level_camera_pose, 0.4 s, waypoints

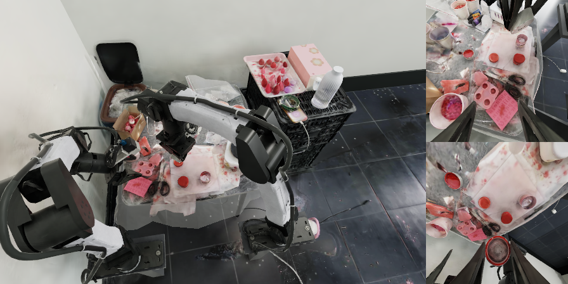R -111 641 366, -4 100 -5, 80 0 -60, 36. L -251 675 344, 65 71 27, 40 -1 -92, 63. Camera 775, 0 84 54, 100 0 0
R472660342496600495580500440036 L437669336565571527540499408063

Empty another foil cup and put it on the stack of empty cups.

R485656339501586552600503493030 L448668346566571524531504405062
